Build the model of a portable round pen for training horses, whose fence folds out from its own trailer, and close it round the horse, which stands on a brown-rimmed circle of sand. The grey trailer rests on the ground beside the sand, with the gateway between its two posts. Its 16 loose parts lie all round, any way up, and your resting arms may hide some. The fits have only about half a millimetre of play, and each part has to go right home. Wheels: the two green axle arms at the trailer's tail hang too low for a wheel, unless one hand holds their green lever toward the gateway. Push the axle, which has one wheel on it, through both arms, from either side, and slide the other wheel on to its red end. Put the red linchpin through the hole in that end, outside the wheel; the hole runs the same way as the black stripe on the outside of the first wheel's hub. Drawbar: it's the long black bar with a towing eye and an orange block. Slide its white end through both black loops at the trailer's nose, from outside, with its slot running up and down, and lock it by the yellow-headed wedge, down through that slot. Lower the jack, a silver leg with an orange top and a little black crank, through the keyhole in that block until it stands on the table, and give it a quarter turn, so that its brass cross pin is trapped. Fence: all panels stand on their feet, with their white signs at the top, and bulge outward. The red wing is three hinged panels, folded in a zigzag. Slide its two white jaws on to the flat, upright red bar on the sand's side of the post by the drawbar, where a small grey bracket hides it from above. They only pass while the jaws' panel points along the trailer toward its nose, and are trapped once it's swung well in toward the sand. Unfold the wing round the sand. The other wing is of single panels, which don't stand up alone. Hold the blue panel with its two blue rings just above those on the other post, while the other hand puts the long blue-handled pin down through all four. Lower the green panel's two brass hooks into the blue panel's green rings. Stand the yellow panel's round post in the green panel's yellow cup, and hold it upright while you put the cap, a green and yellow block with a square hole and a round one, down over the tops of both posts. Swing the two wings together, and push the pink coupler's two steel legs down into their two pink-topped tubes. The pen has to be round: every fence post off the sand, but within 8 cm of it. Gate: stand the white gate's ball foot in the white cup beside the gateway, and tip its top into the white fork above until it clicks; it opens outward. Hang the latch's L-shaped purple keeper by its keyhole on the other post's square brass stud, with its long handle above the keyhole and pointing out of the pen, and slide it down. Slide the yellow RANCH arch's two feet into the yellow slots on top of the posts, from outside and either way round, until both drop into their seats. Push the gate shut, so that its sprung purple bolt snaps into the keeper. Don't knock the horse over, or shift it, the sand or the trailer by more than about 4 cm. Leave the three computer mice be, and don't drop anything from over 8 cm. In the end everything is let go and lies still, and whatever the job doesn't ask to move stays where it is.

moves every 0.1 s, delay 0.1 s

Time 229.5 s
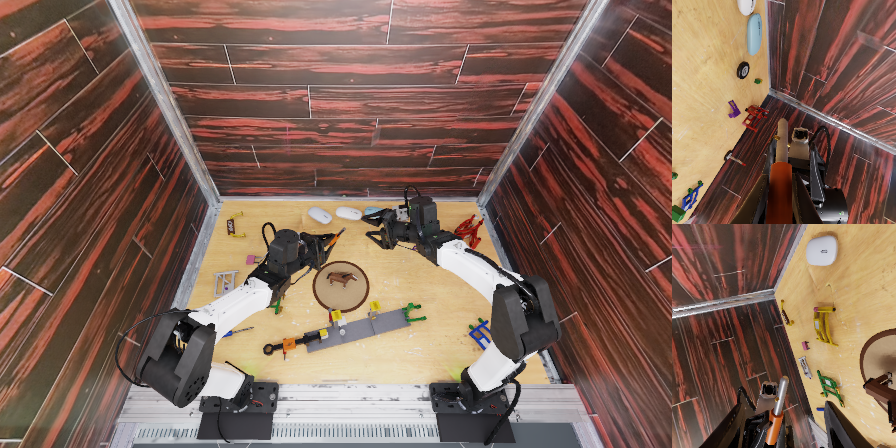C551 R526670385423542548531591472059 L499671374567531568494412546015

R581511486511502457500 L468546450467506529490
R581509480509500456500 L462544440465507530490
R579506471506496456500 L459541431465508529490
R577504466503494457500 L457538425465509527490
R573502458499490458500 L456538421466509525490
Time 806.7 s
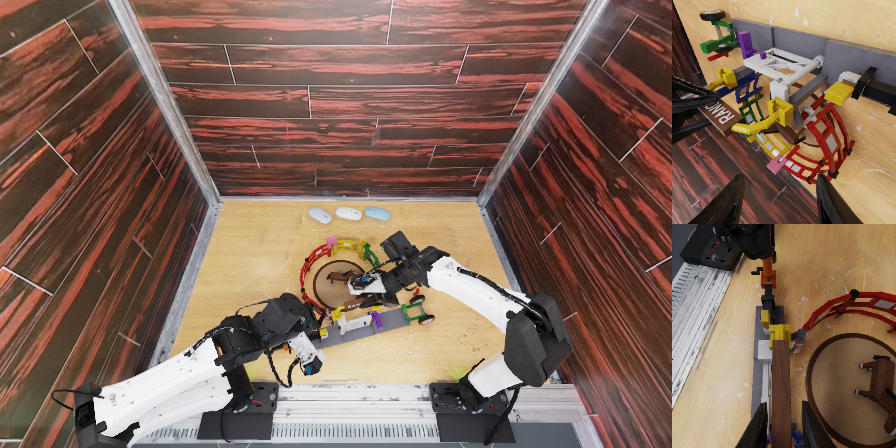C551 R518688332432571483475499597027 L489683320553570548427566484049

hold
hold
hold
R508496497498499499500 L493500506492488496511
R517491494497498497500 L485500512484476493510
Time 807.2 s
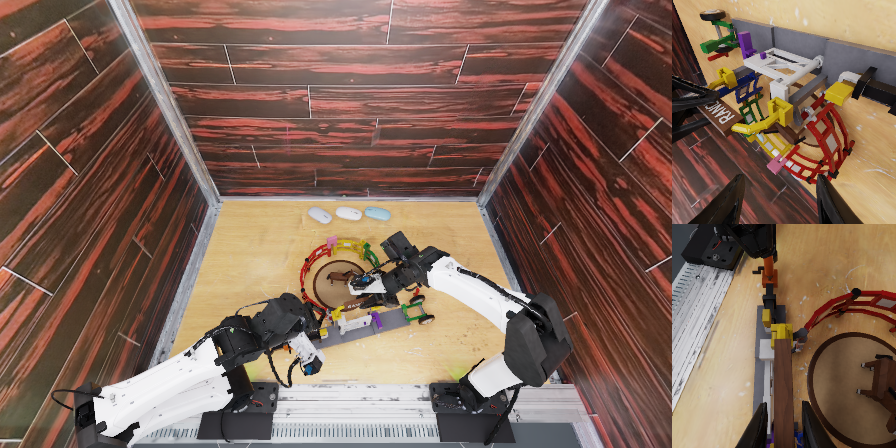C551 R518688331432571482475500597027 L489683320553570548427566483052

R528485493494500494500 L475497521476461488505
R534476493493503493500 L469492527472451485500
R543479482486509484533 L466487528472446482500
R552487469479514476533 L463486526473444480500
R556494456475517468517 L460488523474442479500
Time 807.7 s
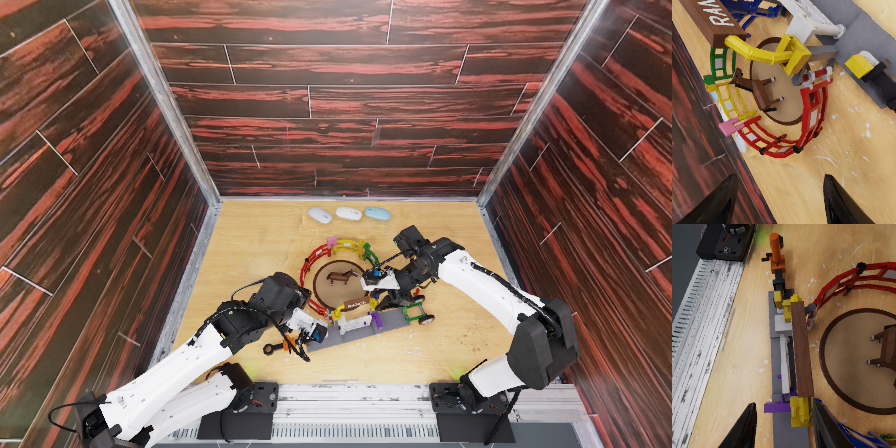C551 R529684329438576478481513597050 L479682331537577552459563434059

R559497451475518463500 L458489520475442479500
R545484466489513472500 L457488516477441478500
R531471484503508482500 L457489514478441477500
R512449505521502496500 L455490510480440477500
R499435517532497505500 L455490508481440477500
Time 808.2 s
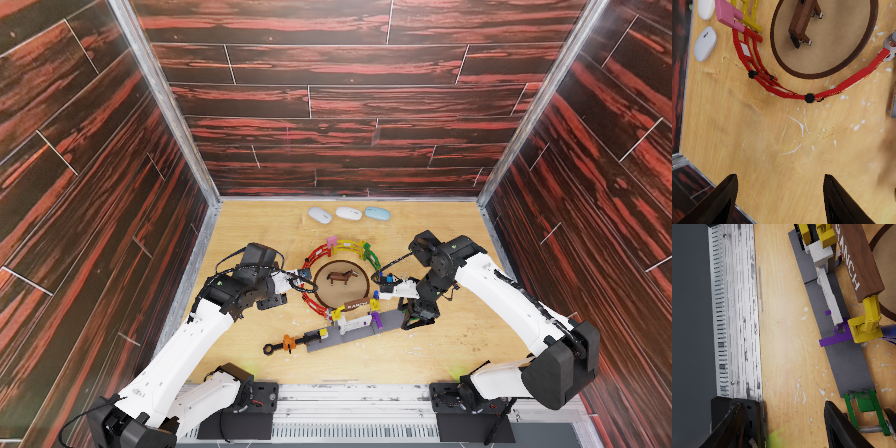C551 R544677318457587475504529596059 L461678343517584551535543417059

R495425518538495509500 L455490505483440477500
R496421515539495511500 L455489503484440477500
R501423510536498511500 L455489500486442478500
R505424507534501511500 L456489498487443479500
R513442515524512508500 L462490497491455483500
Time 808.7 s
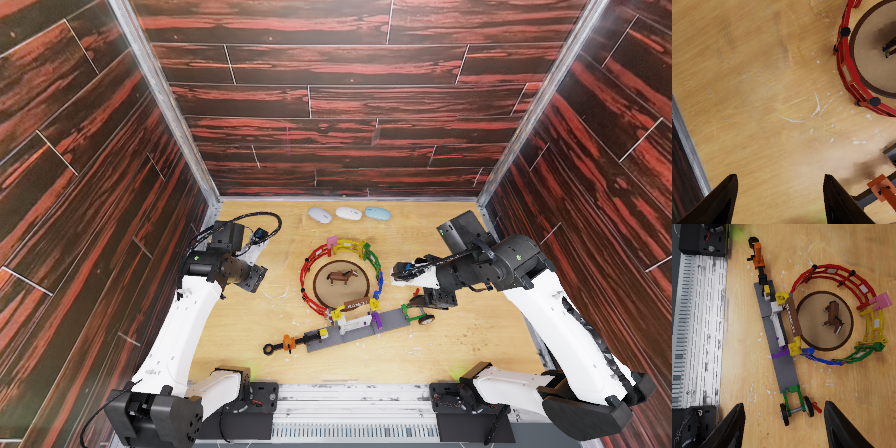C551 R543647322444582513499483599059 L441673348504590543592514464059

R520459523515522506500 L469491497494466488500
R532490540500538503500 L483494496496480492500
R541511553491549502500 L493496496497490495500
R550525557485557502500 L499497496498496497500
R555533556482559502500 L499497496498498498500
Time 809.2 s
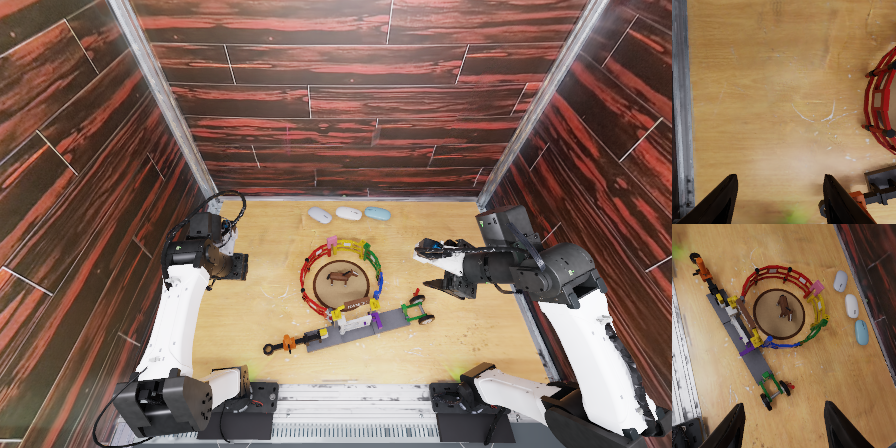C551 R554638330450578539534476591059 L432672348500592539600501498059

R561535550483560503500 L498497497
R566535545485561503500 L498497497
R570534536488560503500 L498497498
R572532530490559503500 L499499498
R565535524493552502500
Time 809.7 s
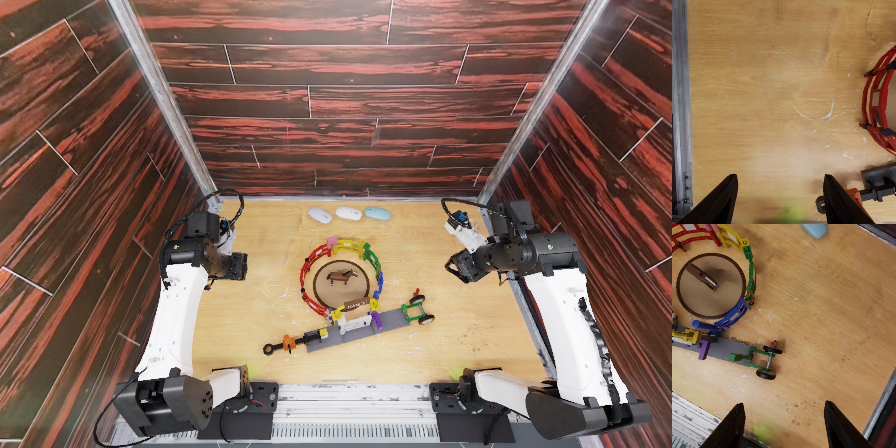C551 R579653343481588543589497545059 L431671348500592538600500500059

R558537519495544501500
R539537511497529499500
R525534507498517498500
R514519507501508497500
R510505509504505497500
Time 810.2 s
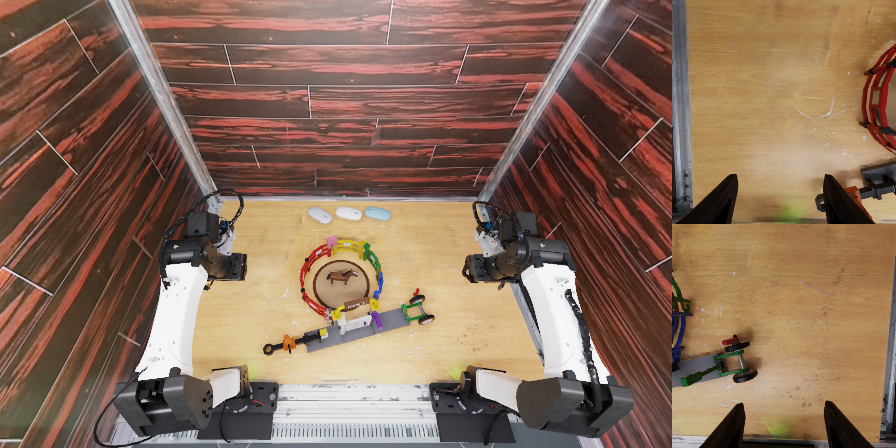C551 R595670344496594534600503503059 L431671347501593538600499500059

R508494511507503497500
R508494509506503497500
R507495507505502497500
R507497506504502497500
R506498506503502497500
